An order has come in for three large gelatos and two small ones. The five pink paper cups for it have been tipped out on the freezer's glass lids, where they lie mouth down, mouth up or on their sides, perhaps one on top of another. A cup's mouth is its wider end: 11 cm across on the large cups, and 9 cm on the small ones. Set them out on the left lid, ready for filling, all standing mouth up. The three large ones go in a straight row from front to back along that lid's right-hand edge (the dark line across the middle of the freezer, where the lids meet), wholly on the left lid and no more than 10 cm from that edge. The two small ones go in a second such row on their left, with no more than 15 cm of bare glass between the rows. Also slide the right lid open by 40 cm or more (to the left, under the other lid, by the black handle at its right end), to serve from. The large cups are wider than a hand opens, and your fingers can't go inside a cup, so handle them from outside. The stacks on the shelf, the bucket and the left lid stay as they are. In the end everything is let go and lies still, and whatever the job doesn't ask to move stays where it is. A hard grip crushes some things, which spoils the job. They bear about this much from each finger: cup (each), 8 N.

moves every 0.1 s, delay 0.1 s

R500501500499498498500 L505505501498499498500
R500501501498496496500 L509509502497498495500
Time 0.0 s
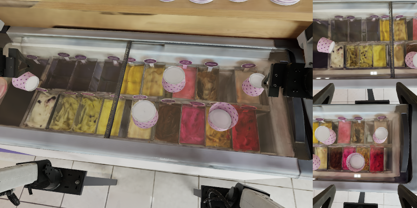C565 R573601307501589545599504490094 L399598323506588548599500489094

R501503502496492493500 L520519505493496491500
R502505503494488489500 L529528507490495486500
R501504502495489490500 L527523508491495487500
R502504503495487488500 L529523508491494486500
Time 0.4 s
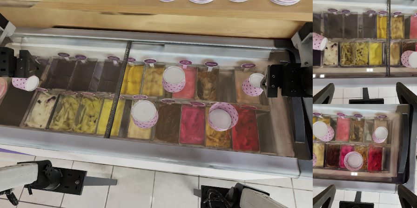C565 R573603308503591541600498498094 L405606324511591539599492493094

R503505503494486487500 L532523508491492485500
R503506504494486488500 L533523506490493485500
R504510507493486487500 L534526506488492485500
R505512509493485486500 L536526506487491485500
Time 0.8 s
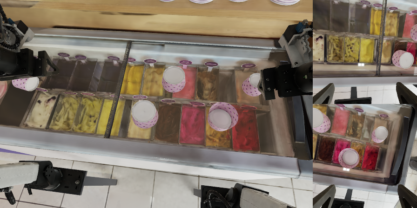C565 R574606309507593537599489511094 L412613326518593531598481500094

R505512509494486487500 L535524504488492486500
R506516512494485486500 L536525504486491486500
R507520514493485486500 L537526503485490487500
R506520515493486487500 L535524502486491488500
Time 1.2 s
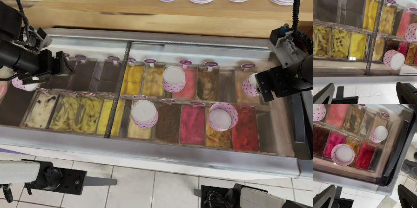C565 R574610312512594532594479526094 L422621328525594521595472511094

R507522517493485487500 L537526500484491489500
R508524518493485486500 L538526500483490489500
R507522517494486487500 L535523499484491490500
R507524519493485486500 L536526498482490491500
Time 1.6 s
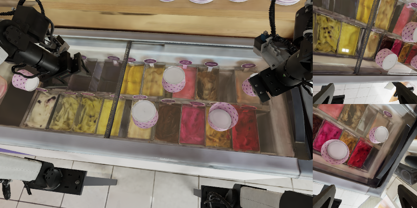C565 R575618317517595527587473540094 L432629330531595509592468522094

R508525521493485486500 L537526496481489492500
R508524519493486487500 L534524495482490493500
R508526520493486487500 L536524494481490494500
R508528521492485486500 L537524494480489494500
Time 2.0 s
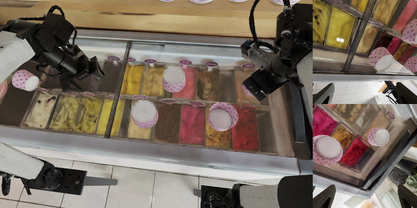C565 R577625322524595523578468554094 L441638330534594497588469535094

R507525519493486487500 L534520495482490495500
R507527520491485487500 L536519495481489496500
R508528520491485486500 L538517496481489497500
R508525518492487487500 L535514496483490497500
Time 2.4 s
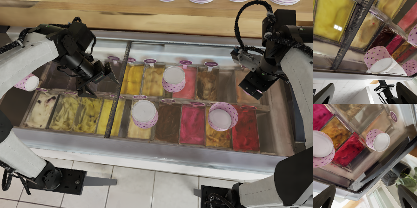C565 R578634328530593519566465566094 L450647329536592485584475547094

R507526518491486487500 L536517493481489498500
R508527519490485486500 L536519492480488499500
R507524517490486487500 L532515493482490499500
R507526519489485486500 L534517490480489501500
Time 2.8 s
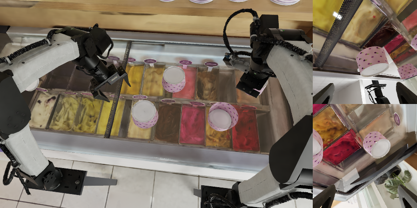C565 R580643334537592515553466578094 L460655329537589474580483557094

R508526520488484485500 L535518489479489502500
R507517517491487488500 L528512489482491502500
R507516519491486487500 L522509487483492502500
R507512521491485486500 L515504486485493502500
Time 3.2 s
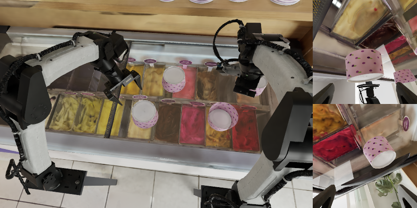C565 R581653337543590509540472587094 L469661329537587467576492564094

R506508519492487488500 L511501488487494501500
R505511516490487488500 L507500486488496501500
R506509513490487488500 L504499486489497501500
R506508513490487488500 L503497487491498501500
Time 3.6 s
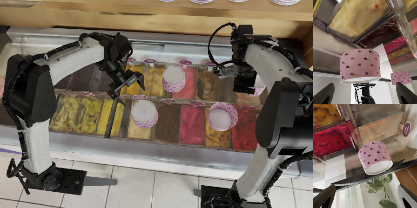C565 R583657342550586508526476594094 L471662329539585465573495568094

R504508512489487488500 L503497487491499501500
R504506510490488488500 L503497487491499501500
R504504509490489489500 L502497487491499501500
R504502507491490490500 L501498486492499501500
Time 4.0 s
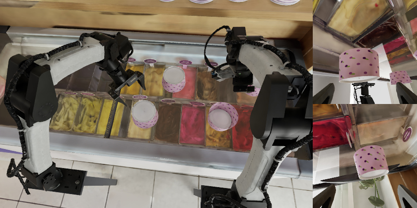C565 R583661345556583507514483597094 L472662329539585464573495568094

R504502507488488488500 L499499488493499501500
R503503506486486487500 L498499492496500501500
R502502505486487487500 L498500495
R502501502487489489500 L498501498
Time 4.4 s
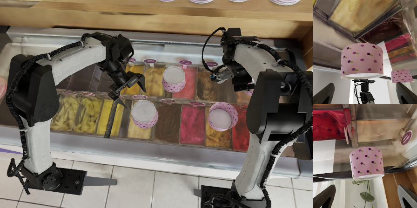C565 R584663348561579506502491600094 L472661326539583460572500569094

R503497500491493491500
R503496499493495493500
R503496498494497494500
R502497498495498495500
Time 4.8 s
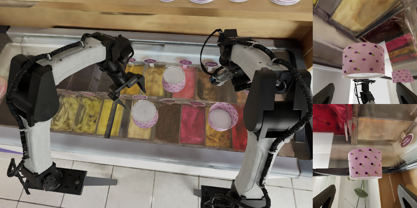C565 R584663348564577506497495600094 L472661326539583459572500569094

R501498498495498495500
R501498497495498496500
R501499496495498497500
R501499495496499498500
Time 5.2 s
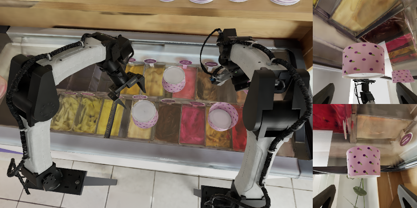C565 R584663349565575506495496600094 L472661326539583459572500569094

R501500496497500498500
R500500497
hold
hold
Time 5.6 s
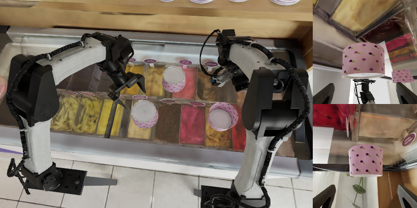C565 R585663348567574504495499600094 L472661326539583459572500569094

hold
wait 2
L503506497
L505510494
L509514490
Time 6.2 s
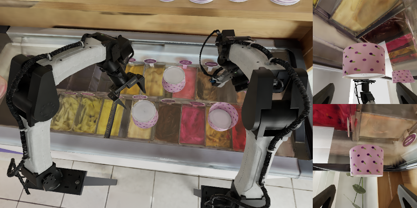C565 R585663348567574504495500600094 L472662325538582458573502568094

L512514491
L513511495
L511506500502497498500
L510503502502497498500
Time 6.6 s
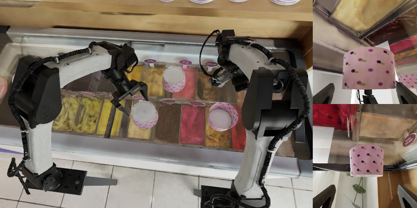C565 R585663348567574504495500600094 L474667320536582456574503567094

L510501501502497498500
L510501499502498498500
L510500498
L510498499502498498500
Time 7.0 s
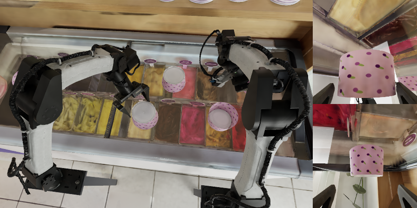C565 R585663348567574504495499600094 L475669319536583457574503567094

L509496500502497498500
L509496499501497498500
L508494500501498498500
L507493501502498498500
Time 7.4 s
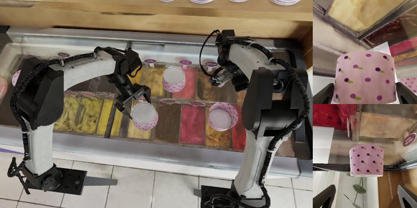C565 R585663348567574504495499600094 L476670318536583457574504568094

L507493502502498497500
L506493503502498497500
L506493503502498497500
L506492503502498497500
